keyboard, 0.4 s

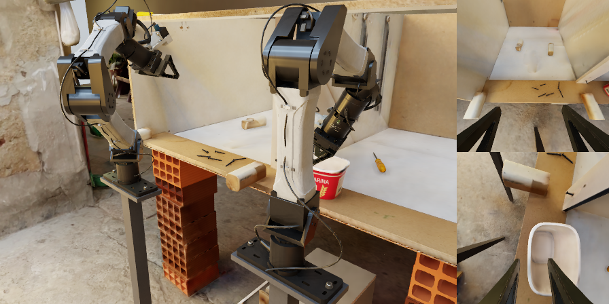R 214 293 807, -31 87 38, 54 -16 82, 43. L -194 123 1099, 58 56 59, 72 -1 -69, 92. Camera 428, 0 33 94, 100 1 0

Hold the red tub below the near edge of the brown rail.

R> d3 f30 w9 q1 l1 x1
